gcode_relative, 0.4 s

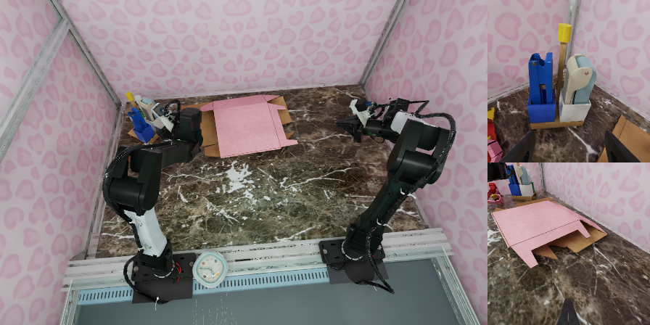R 415 -339 135, 52 79 -32, 84 -54 3, 0. L 471 297 155, 71 67 -24, 71 -69 16, 65. Camera -164 39 869, 52 -2 -85, -8 -100 -3

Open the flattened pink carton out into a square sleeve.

T1 G91 G1 X-0.2 Y-0.1 Z0.4 A-0.2 B0.3 C0.0 S0.0
T2 G91 G1 X-4.5 Y-34.6 Z-7.6 A-18.8 B-11.0 C-14.7 S51.5
